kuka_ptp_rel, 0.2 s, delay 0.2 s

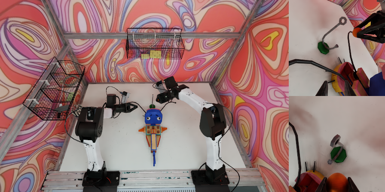R joints 24 123 104 -41 -15 -2, 471 -44 118, 34 45 -83, 54 -81 -22, 29. L joints -4 115 60 17 61 -15, 430 124 92, 30 -90 -30, -52 -43 74, 25. Camera -116 69 891, 63 -1 -78, -1 -100 0

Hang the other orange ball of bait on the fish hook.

R: PTP_REL {A1 -0.07, A2 0.22, A3 -2.46, A4 1.83, A5 0.18, A6 -0.32}
R: GRIP(25.8)
L: PTP_REL {A1 -0.09, A2 -0.07, A3 -0.35, A4 0.74, A5 -0.35, A6 -0.42}
L: GRIP(25.5)
